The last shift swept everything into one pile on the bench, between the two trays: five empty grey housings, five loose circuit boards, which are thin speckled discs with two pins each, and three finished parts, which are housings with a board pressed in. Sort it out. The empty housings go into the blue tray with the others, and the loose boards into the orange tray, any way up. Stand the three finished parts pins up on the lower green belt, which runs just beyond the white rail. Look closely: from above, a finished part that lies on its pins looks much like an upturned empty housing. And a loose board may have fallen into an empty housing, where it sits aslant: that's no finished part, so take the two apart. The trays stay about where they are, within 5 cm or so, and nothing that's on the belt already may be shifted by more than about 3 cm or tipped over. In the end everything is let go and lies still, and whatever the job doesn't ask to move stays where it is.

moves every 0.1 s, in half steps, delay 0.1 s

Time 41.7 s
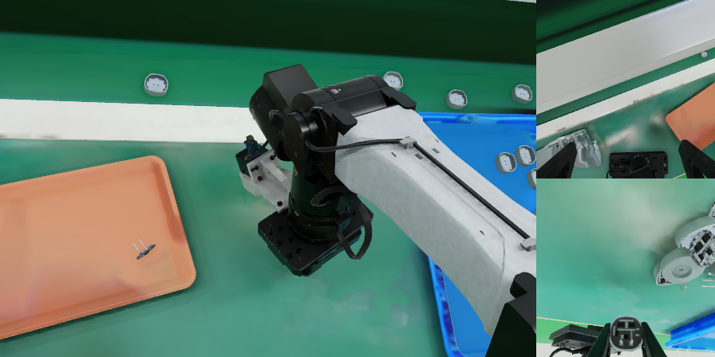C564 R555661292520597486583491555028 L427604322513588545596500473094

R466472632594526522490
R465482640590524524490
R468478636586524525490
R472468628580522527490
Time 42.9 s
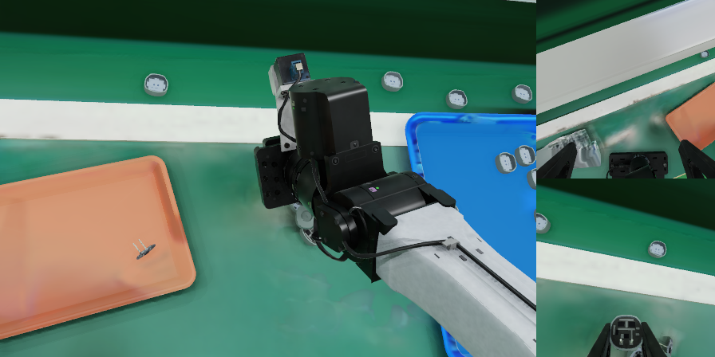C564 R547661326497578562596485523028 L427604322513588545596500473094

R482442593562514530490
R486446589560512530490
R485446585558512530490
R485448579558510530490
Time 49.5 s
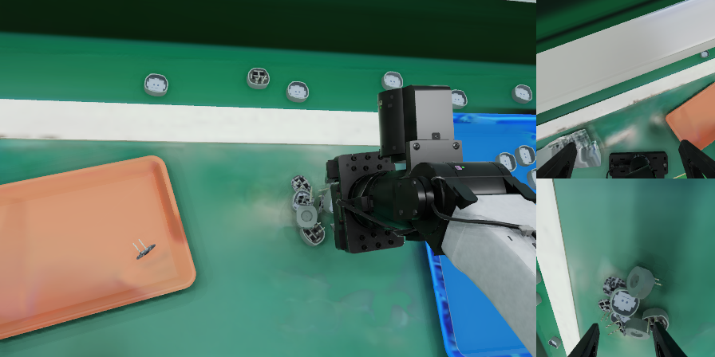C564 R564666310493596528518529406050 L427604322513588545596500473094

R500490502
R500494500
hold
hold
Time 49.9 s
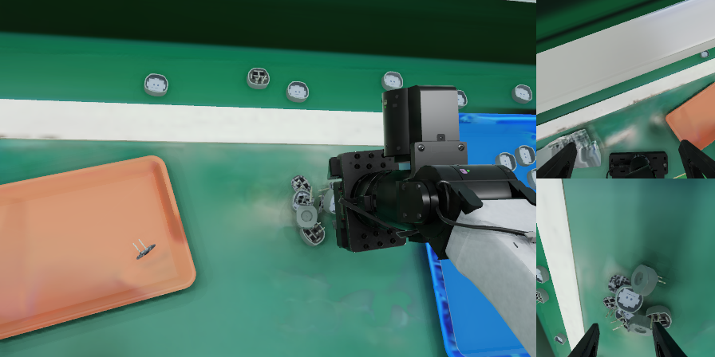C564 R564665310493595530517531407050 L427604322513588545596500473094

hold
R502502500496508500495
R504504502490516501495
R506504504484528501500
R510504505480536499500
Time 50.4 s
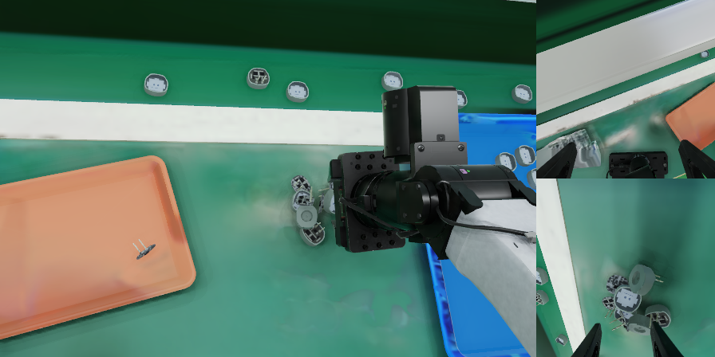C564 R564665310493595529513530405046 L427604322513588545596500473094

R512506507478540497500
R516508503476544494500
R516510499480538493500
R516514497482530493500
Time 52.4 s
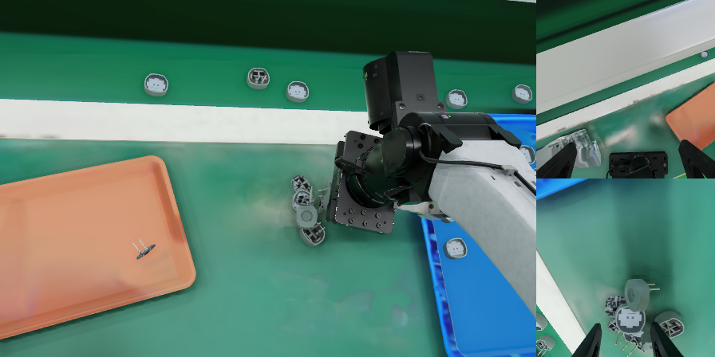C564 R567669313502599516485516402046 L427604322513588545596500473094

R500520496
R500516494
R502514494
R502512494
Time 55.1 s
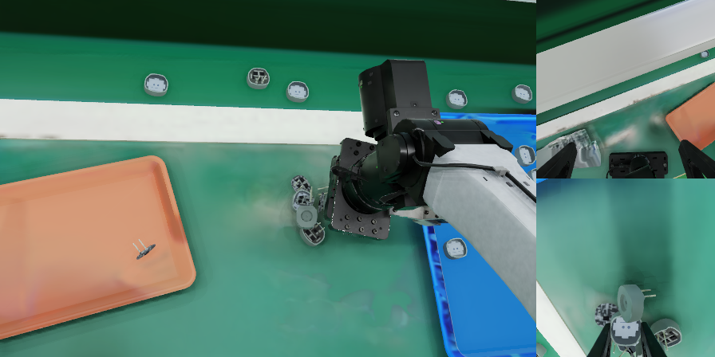C564 R567670311501599513485513402028 L427604322513588545596500473094

R539436514504494500500
R578450523502490500500
R604460530500486500500
R625464542500486500500
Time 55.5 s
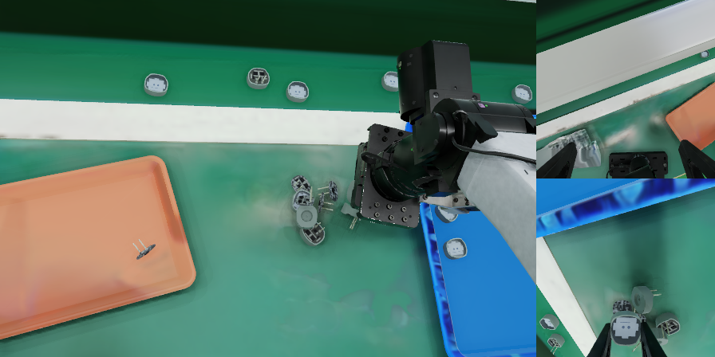C564 R577663315501599515486515402028 L427604322513588545596500473094

R631472550498488500500
R620482553500490500500
R610486553504494500500
R577506545508494498500
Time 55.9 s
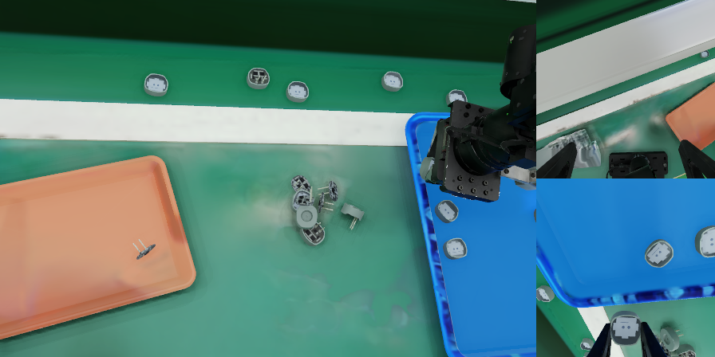C564 R600661323501599516485516402028 L427604322513588545596500473094

R555526543510496497500
R524544527506496498500
R511556519
R502550502500500500500
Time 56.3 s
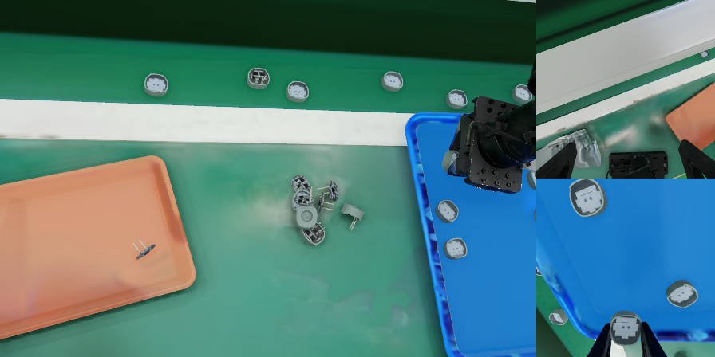C564 R605667327501598518487518403028 L427604322513588545596500473094

R498540492496500502500
R500518498
R502506502
R502502504
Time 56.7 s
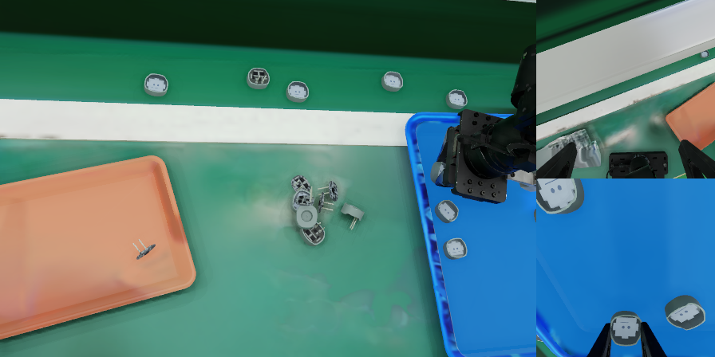C564 R605671325500599516487516402028 L427604322513588545596500473094

R502502504
hold
hold
hold
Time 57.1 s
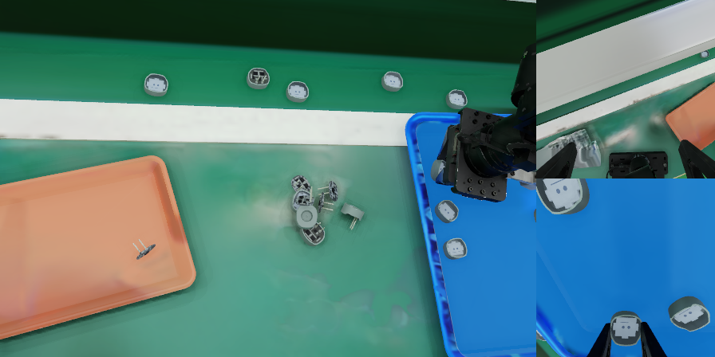C564 R605672326500599516487516402028 L427604322513588545596500473094

hold
hold
hold
R502498500500500500514
R500498500500500500512
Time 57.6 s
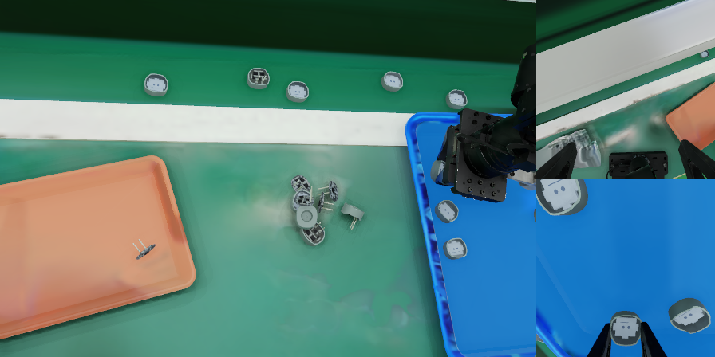C564 R605672326500599516487516402031 L427604322513588545596500473094

R500498500500500500508
hold
hold
hold
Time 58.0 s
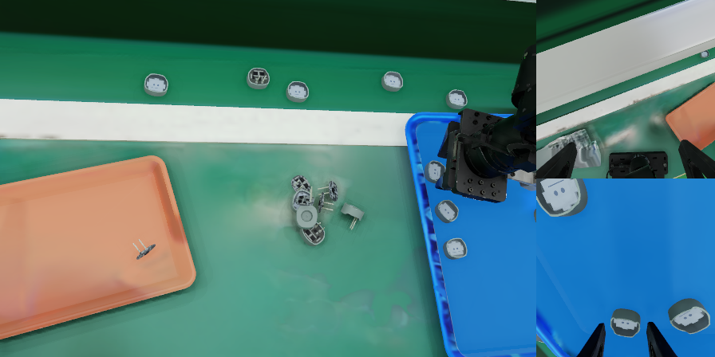C564 R605672326500599516487516402039 L427604322513588545596500473094

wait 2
R500486500
R500474500
R498456496500486496500
R496440494500474494500
R475444486495444490500
R457446479493422486500
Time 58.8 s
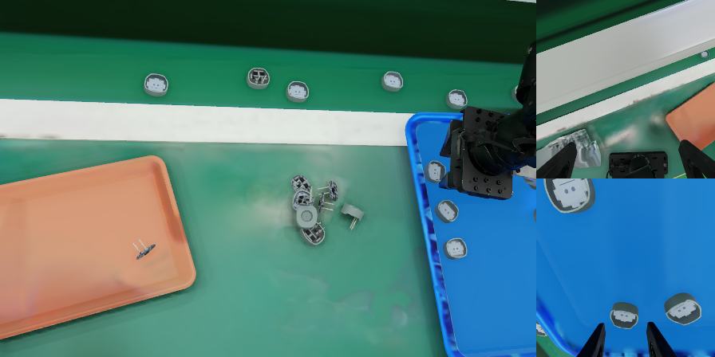C564 R605668325499599513496513401039 L427604322513588545596500473094

R424458473491390485500
R404470468489370483500
R393480463489362483500
R391488457487364485500
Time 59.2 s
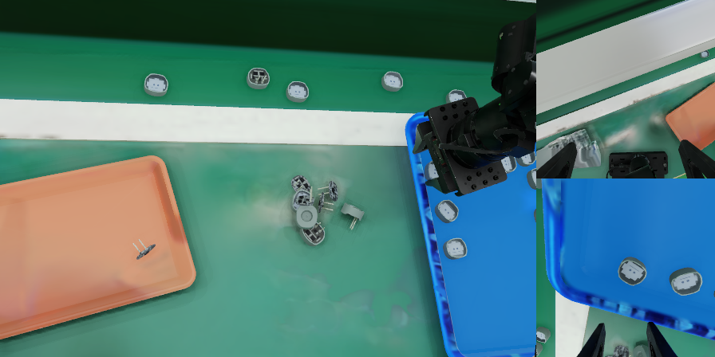C564 R592665323498600510544509411039 L427604322513588545596500473094

R395490456487370487500
R397490460489374489500
R408488464492384493500
R414488467492394495500
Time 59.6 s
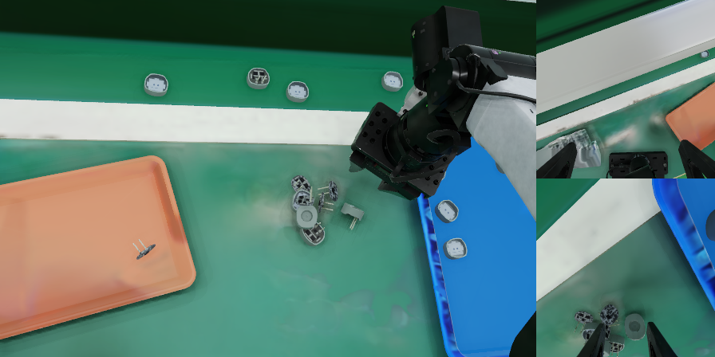C564 R571665317498600501593502463039 L427604322513588545596500473094

R434486472496416496500
R446488477496434496500
R465488486500456498500
R475488492500470498500
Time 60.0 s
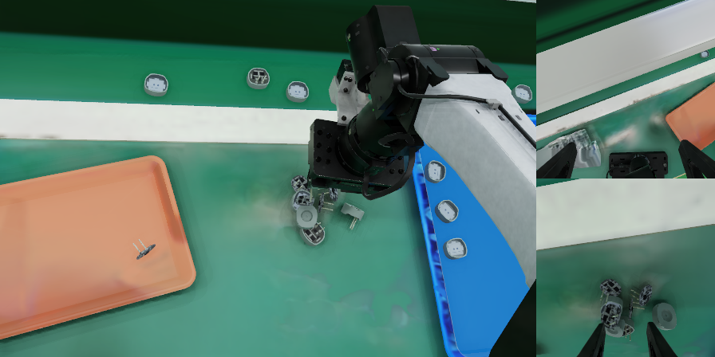C564 R560665314499600497600501500039 L427604322513588545596500473094

R488488495502484498500
R494488496502492498500
R498488498
R500486498
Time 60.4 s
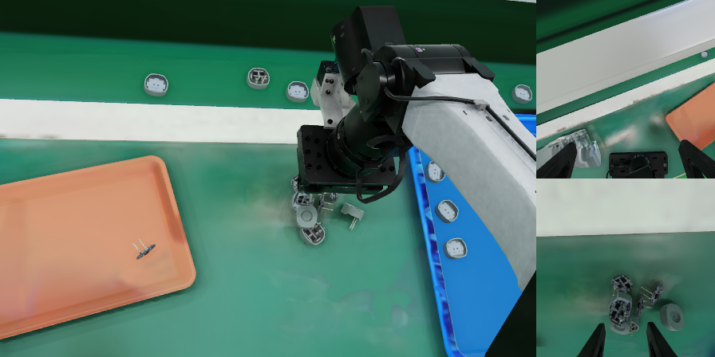C564 R559665314499600497600501506039 L427604322513588545596500473094

R500488498
R500488500
R500488500
R500488500
R500488502
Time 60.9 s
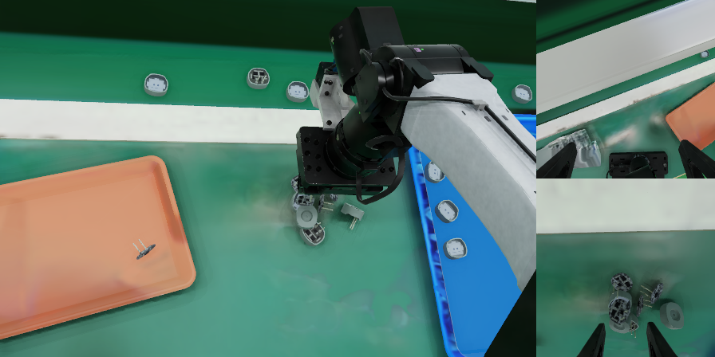C564 R559665313500600496600501507039 L427604322513588545596500473094

R500490504
R498494504
hold
hold
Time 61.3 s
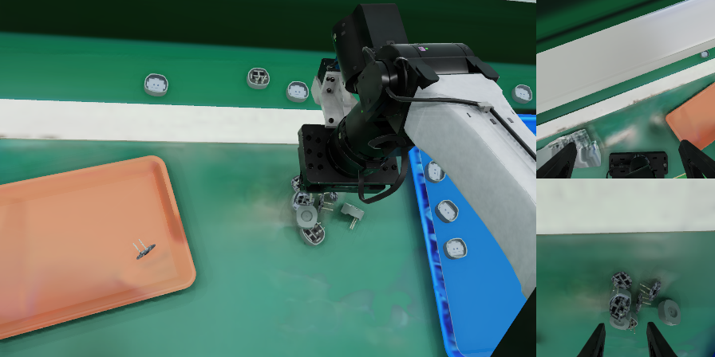C564 R559664313500600498600500507039 L427604322513588545596500473094

hold
hold
R498510498500498500480
R498516496502498498480
R496522494502498498489
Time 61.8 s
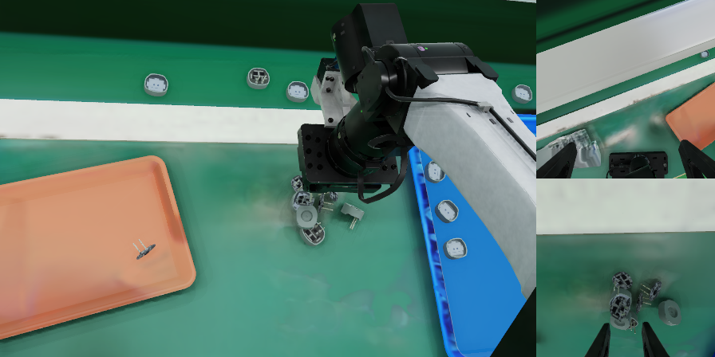C564 R559664314500600498600500508020 L427604322513588545596500473094

R498522494
R502522494
R502524498
R504528496
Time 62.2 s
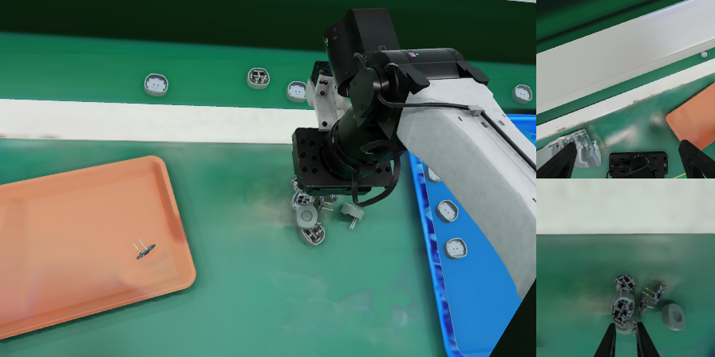C564 R558666313501600499600500509020 L427604322513588545596500473094

R504528496
R504524496
R504520496
R504518496
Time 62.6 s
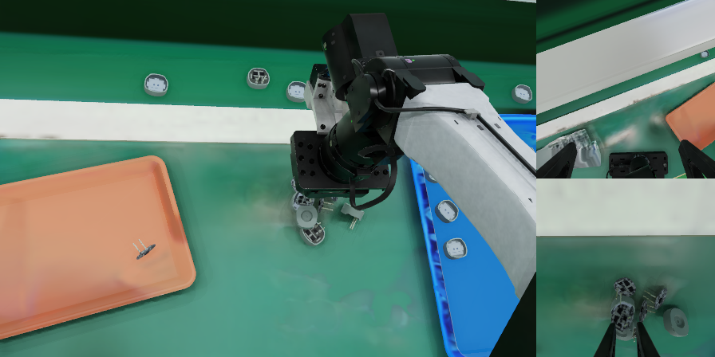C564 R558667314500600500600500509020 L427604322513588545596500473094

R504518494
R504516494
R502512496
R502510498
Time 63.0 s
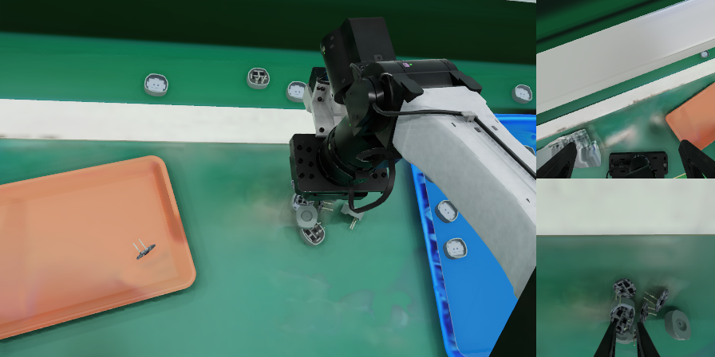C564 R558668313501600500600499509020 L427604322513588545596500473094

R502508498
R502506498
R502506498
R500504498
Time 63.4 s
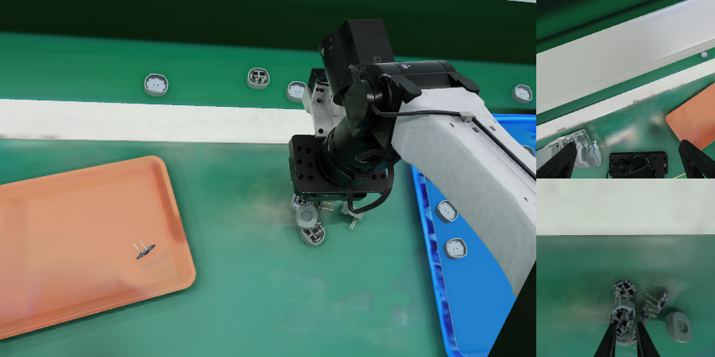C564 R558669313501600500600499509020 L427604322513588545596500473094

hold
hold
hold
hold
R500500500500500500480
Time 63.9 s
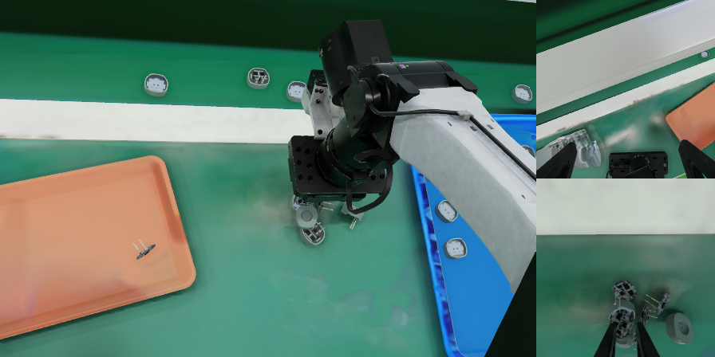C564 R558669313501600499600499509020 L427604322513588545596500473094

R500500500500500500480
R500500500500500500494
hold
hold
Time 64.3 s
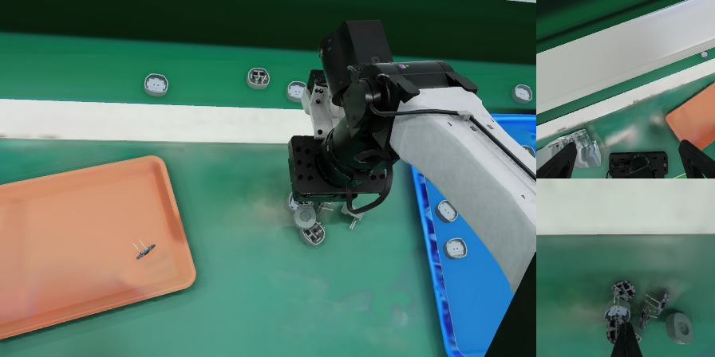C564 R558669313501600499600499509001 L427604322513588545596500473094

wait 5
R500486500
R498474502
R498456502
R494440506
R470442502502504500500
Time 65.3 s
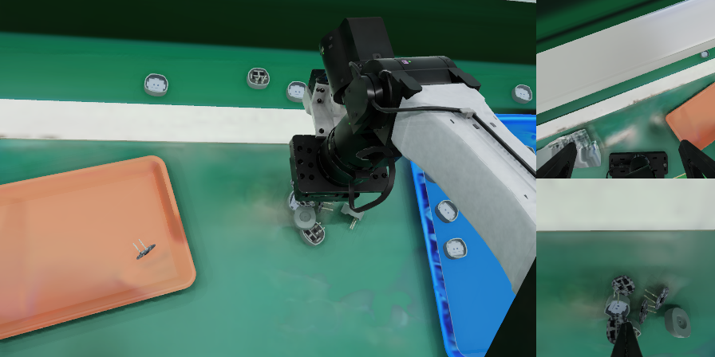C564 R558666313501600498600499509001 L427604322513588545596500473094

R445450491502506500500
R399462480500510500500
R366470476500514502500
R346476480500514502500
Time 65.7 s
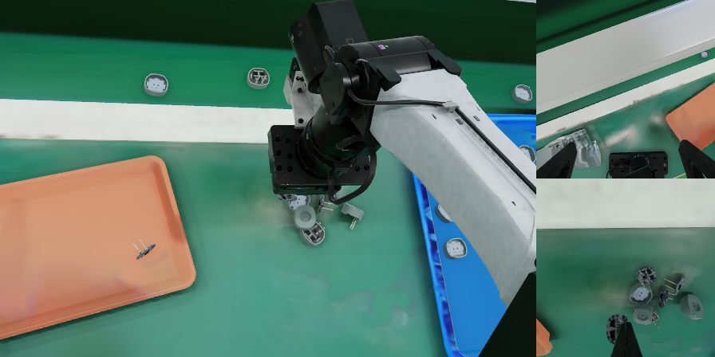C564 R545661311502600498600499509001 L427604322513588545596500473094

R338486480498512502500
R349494483498510502500
R359494487498506502500
R383502495502506506500
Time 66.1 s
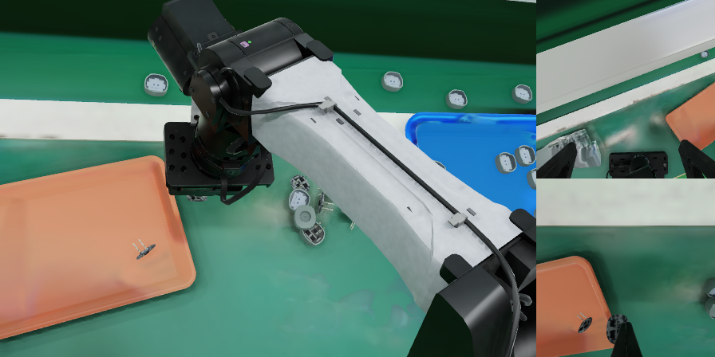C564 R519661309502600498600498510001 L427604322513588545596500473094

R402510504504504508500
R442530504502504508500
R465546510504502508500
R484542503500502506500
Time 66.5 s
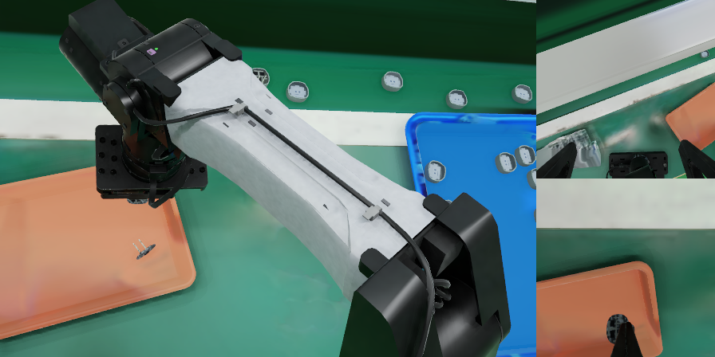C564 R508666309501600500600499510001 L427604322513588545596500473094

R498538492496500500500
R498522494
R496510496
R494504498
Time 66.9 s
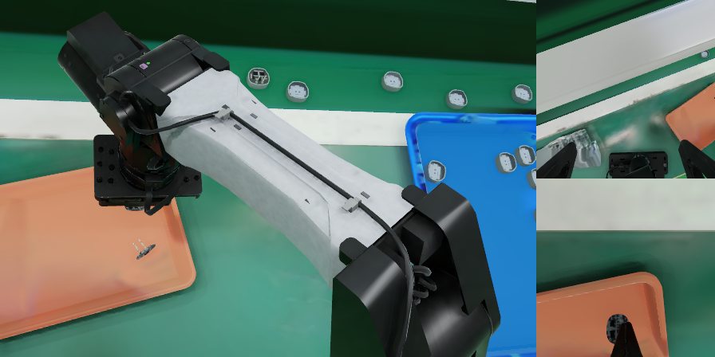C564 R509670308502600498600498509001 L427604322513588545596500473094

R494502498
R494502498
R496502496
R498502498
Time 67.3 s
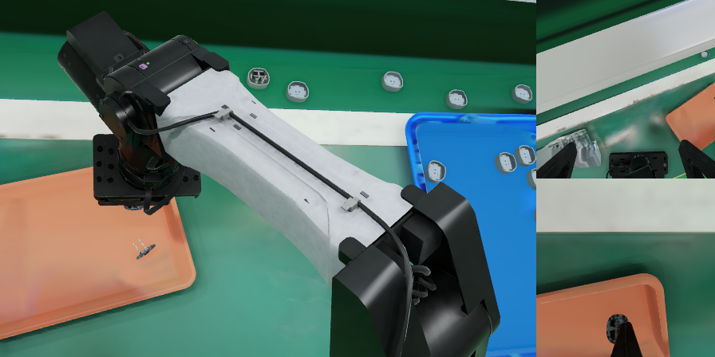C564 R509670308501600499600499509001 L427604322513588545596500473094

hold
hold
hold
R500500498500500500540
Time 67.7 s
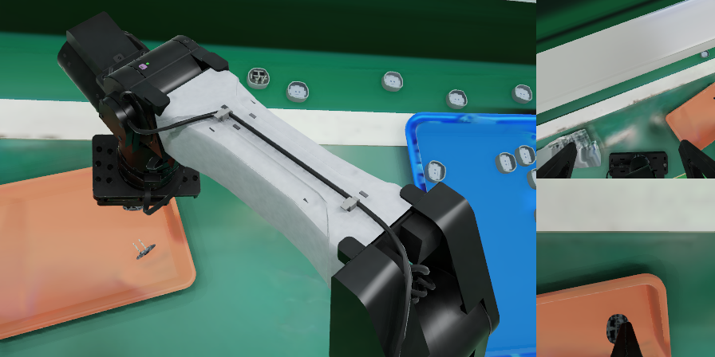C564 R508670308501600498600499509001 L427604322513588545596500473094

R500500498500500500540
R500500498500500500536
R500500500500500500512
R500498500500500500506
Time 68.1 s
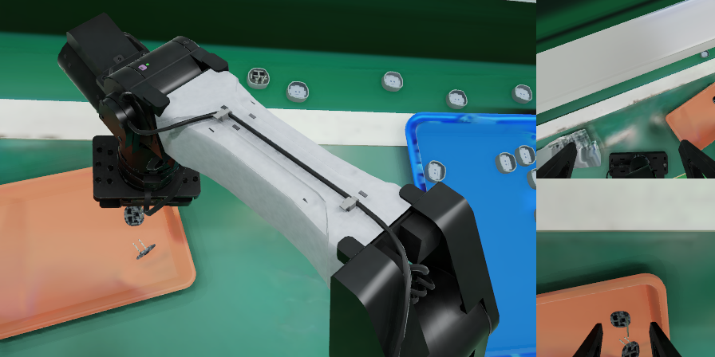C564 R509670308501600498600499509050 L427604322513588545596500473094

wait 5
R498488500
R496476502
R502466502500490500500
R506456504502482502500
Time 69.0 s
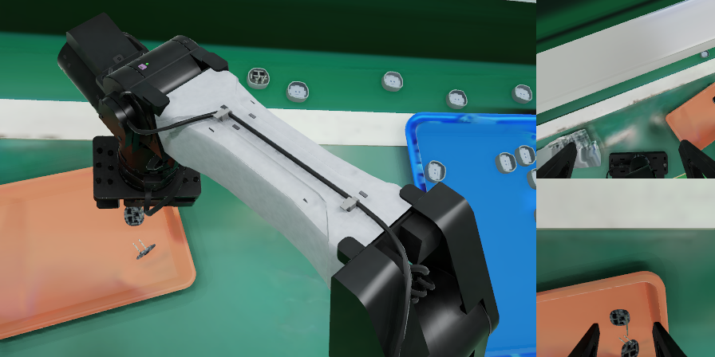C564 R508669308501600498600499510050 L427604322513588545596500473094

R534464504502450502500
R561464506504424502500
R599464506506386504500
R623462512510358505500
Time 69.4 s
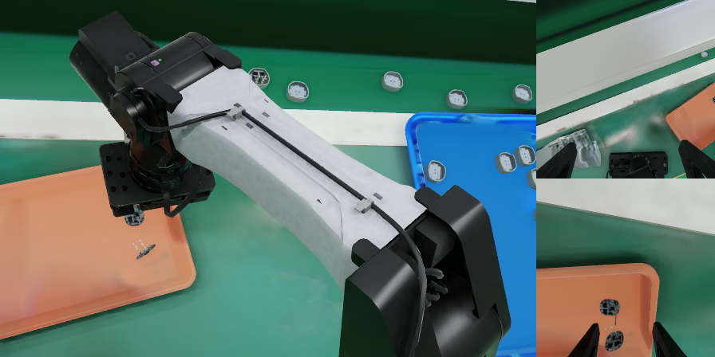C564 R516668306503600495593499537050 L427604322513588545596500473094

R637466513510350505500
R639470513510350505500
R635476510508362503500
R631478508508372501500
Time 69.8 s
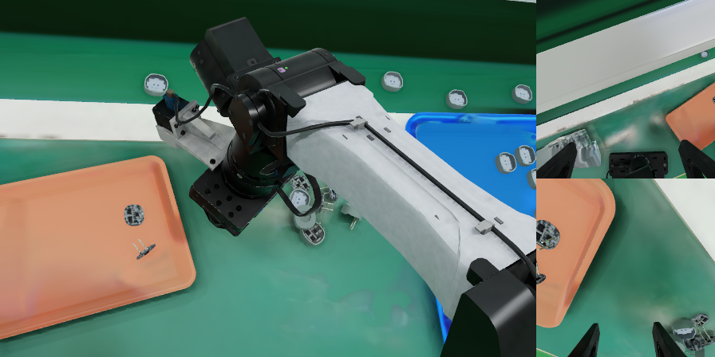C564 R539666306502600496553503585050 L427604322513588545596500473094

R609480509508394501500
R589482508510412501500
R559490508510434499500
R539496508510452499500
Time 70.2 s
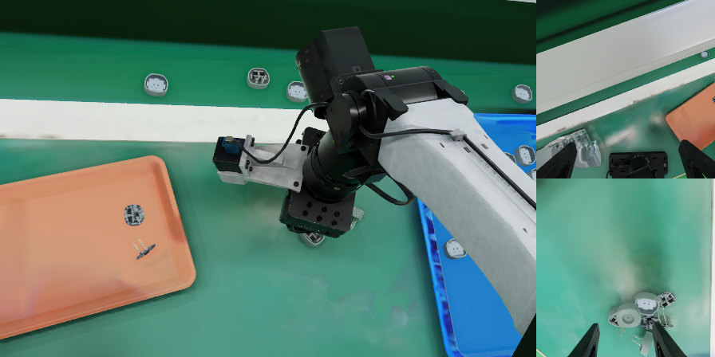C564 R556665306502600498515502599050 L427604322513588545596500473094

R520500505506470500500
R514504501504486500500
R510500499504494500500
R510496499
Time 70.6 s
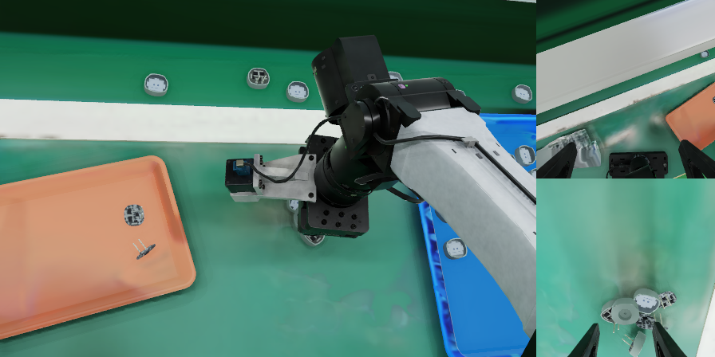C564 R557667306502600498504502600050 L427604322513588545596500473094

R508492501
R508490503
R508490501
R508490501
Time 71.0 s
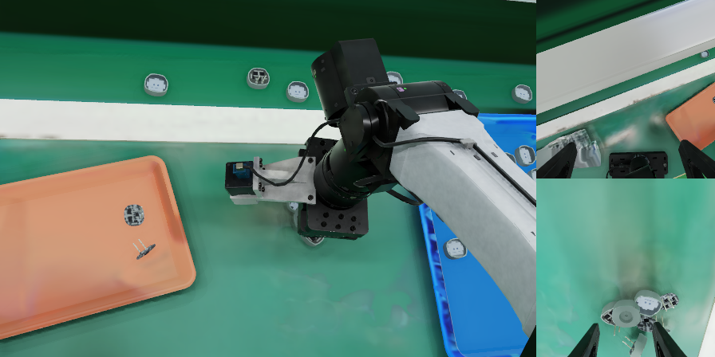C564 R557668306502600499504501600050 L427604322513588545596500473094

R508490501
R504490502
R502494500
hold
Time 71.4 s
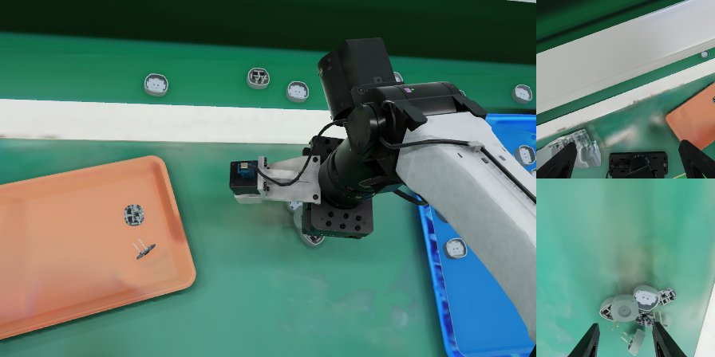C564 R558666306502600500503500600050 L427604322513588545596500473094

hold
hold
hold
hold
R498504500500494500488
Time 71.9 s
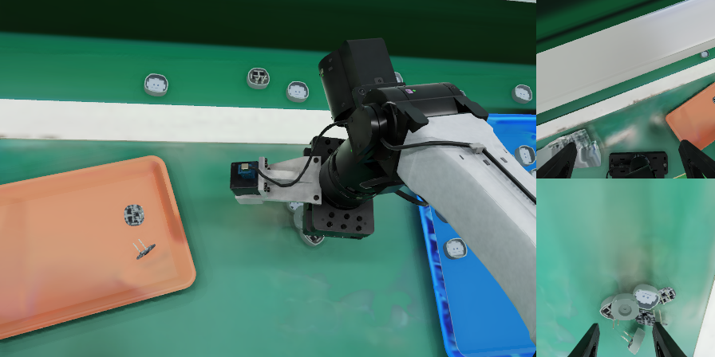C564 R558666306502600500503500600050 L427604322513588545596500473094

R498508498500488502488
R498516500500488502493
R496520502500490502500
R496516504500494502500
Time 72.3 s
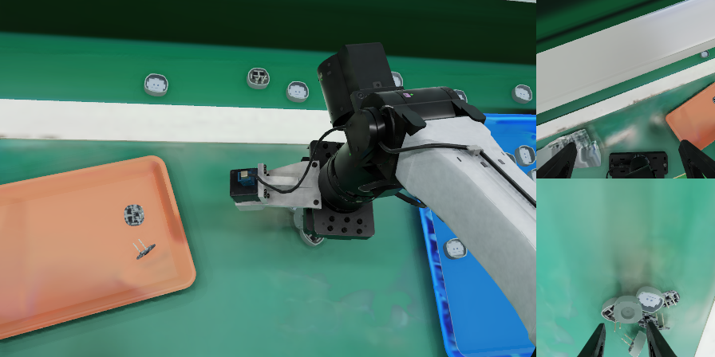C564 R558668306502600500498500600039 L427604322513588545596500473094

R496512504
R496510502
R496510502
R496510500
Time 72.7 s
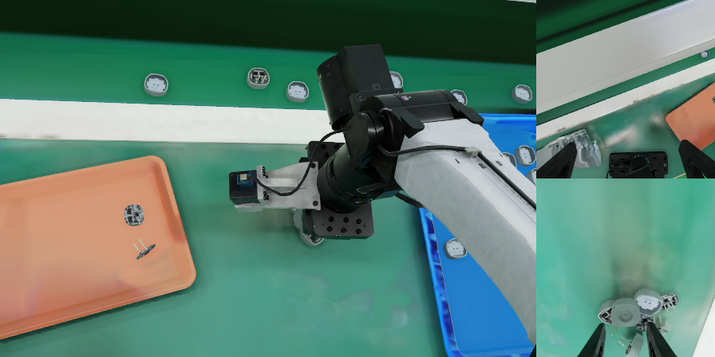C564 R558668306502600501497499600039 L427604322513588545596500473094

R498510500
R498510498
R498508498
R498510498
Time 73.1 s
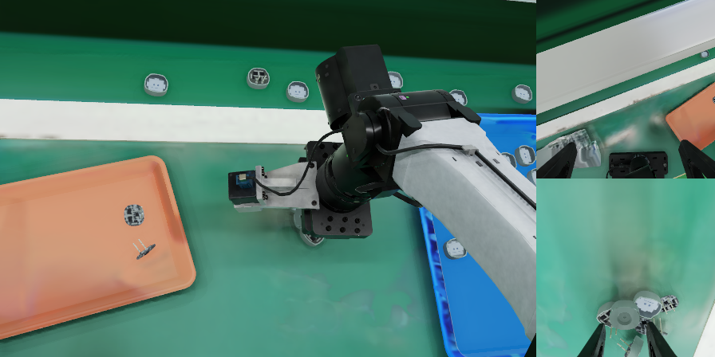C564 R558669306502600500497500600039 L427604322513588545596500473094

R498512498
R498514498
R498516500
R498510502
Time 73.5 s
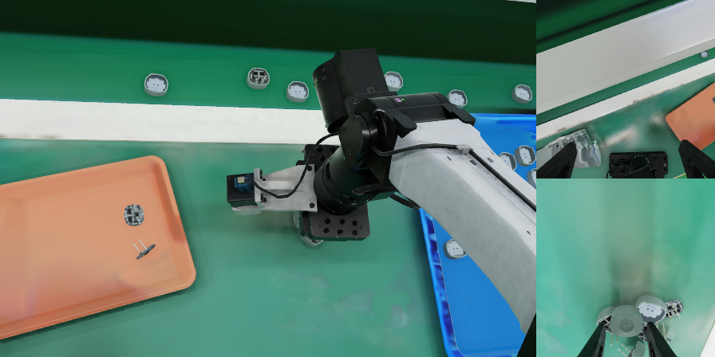C564 R558671306502600500497500600039 L427604322513588545596500473094

R498504502
hold
hold
hold
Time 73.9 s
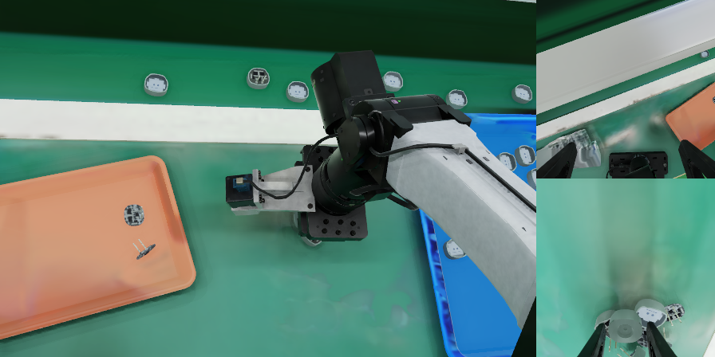C564 R558672306502600500497500600039 L427604322513588545596500473094

R498500498500500502481
R498500498500500502481
R500500500500500502490
R500500500500500500493
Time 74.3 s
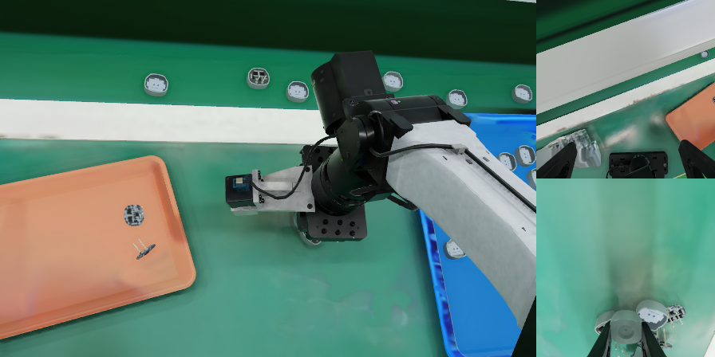C564 R558672306501600500497500600027 L427604322513588545596500473094

R500500500500500500493
R500500500500500500493
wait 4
R500488500
R500476502
R500452502500504500490
R500428502500508500490
R520422495502514500504
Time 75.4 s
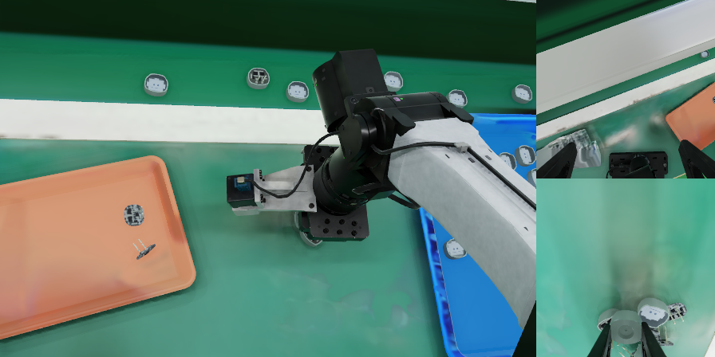C564 R558669306501600498497502600027 L427604322513588545596500473094

R541428483502518500500
R584450463502522500490
R613470453502524500490
R636488439500526500504
